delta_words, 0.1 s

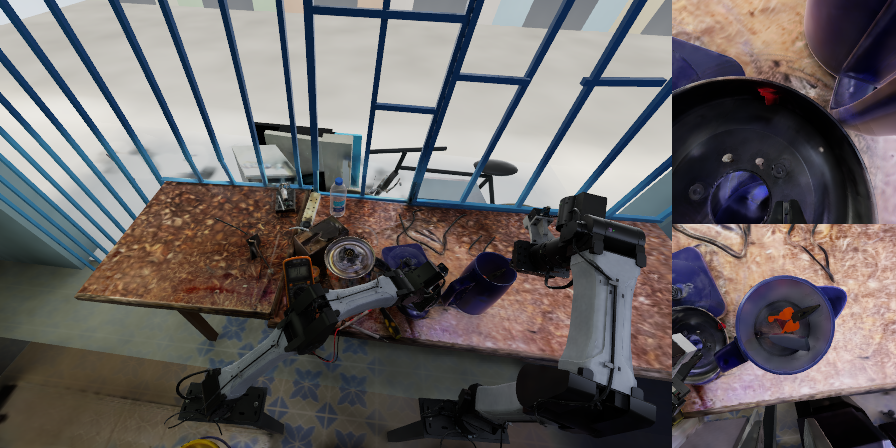R 453 548 345, 10 92 38, 97 -1 -24, 25. L 298 802 392, 52 79 33, 53 1 -85, 4. Camera 858, 2 76 65, 100 -2 0

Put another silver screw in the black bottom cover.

R right 0 close 1 L right 4 up 4 away 1 tipright 1 close 4
